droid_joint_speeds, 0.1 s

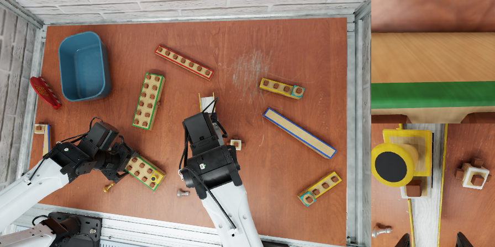R joints 26 98 76 -68 0 17, 277 -169 118, -1 1 -100, 15 -99 -1, 46. L joints -29 103 57 -43 20 -90, 232 110 24, -16 -30 -94, 88 -48 0, 63. Camera 318 -181 696, 9 17 -98, 7 -98 -17

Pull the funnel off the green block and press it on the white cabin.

[0.07, -0.18, -0.25, 0.01, 0.00, -0.37, 0.43, -0.01, 0.05, 0.16, -0.21, -0.01, 0.33, 0.76]
